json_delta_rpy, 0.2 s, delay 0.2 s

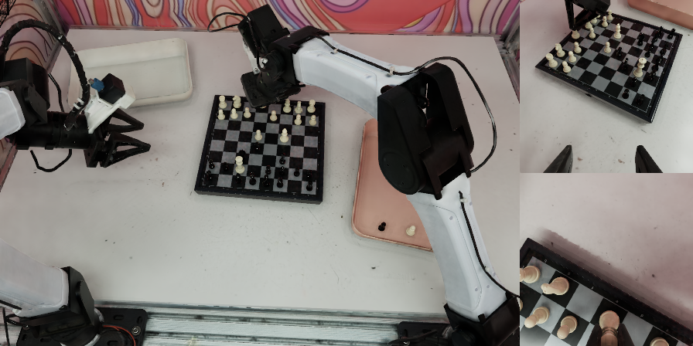R 469 33 65, 45 22 -86, 43 -90 0, 12. L 302 243 132, 35 -77 -54, -91 -42 1, 44. Camera -126 1 708, 53 4 -85, 5 -100 -1

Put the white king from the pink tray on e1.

{"right": {"position": {"x": -0.2, "y": 0.3, "z": -0.5}, "grip": 0.06}, "left": {"grip": 0.50}}
